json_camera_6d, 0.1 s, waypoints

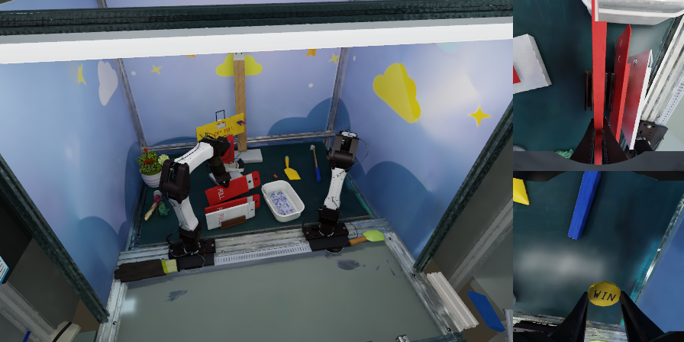R 425 21 1509, -5 74 67, 94 -19 27, 44. L -143 65 1332, 22 71 67, 40 56 -72, 9. Camera 1051, 0 -78 -62
{"right": {"position": [0.425, 0.021, 1.509], "rotation": [-0.329, -0.645, 0.690, 0.943, -0.189, 0.273], "gripper": 0.044}, "left": {"position": [-0.143, 0.065, 1.332], "rotation": [0.890, -0.425, 0.164, 0.401, 0.562, -0.723], "gripper": 0.009}}

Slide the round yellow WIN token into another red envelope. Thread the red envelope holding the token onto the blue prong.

{"right": {"position": [0.360, -0.024, 1.449], "rotation": [-0.259, -0.749, 0.609, 0.960, -0.129, 0.250], "gripper": 0.000}, "left": {"position": [-0.122, 0.010, 1.324], "rotation": [0.769, -0.635, 0.067, 0.442, 0.454, -0.773], "gripper": 0.000}}
